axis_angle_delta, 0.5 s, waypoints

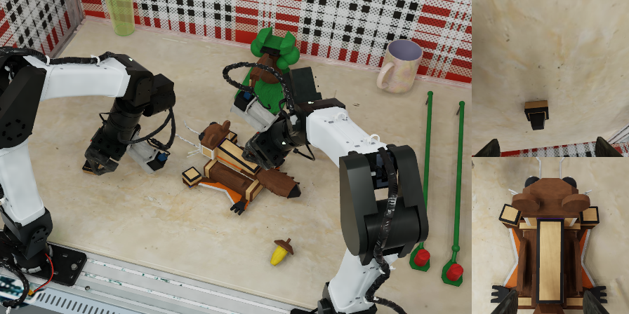R 295 -66 131, 22 60 -77, 94 -33 1, 54. L 231 244 73, -7 41 -91, -100 2 8, 82. Camera -397 -216 952, 62 17 -77, 27 -96 0

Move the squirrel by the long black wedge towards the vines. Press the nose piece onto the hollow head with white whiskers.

right position: 0.0 0.4 -0.7; rotation: 0.78 0.62 -0.08 0.8; gripper: 5.3
left position: 1.2 2.3 -0.2; rotation: 0.71 -0.69 0.15 7.1; gripper: 8.3
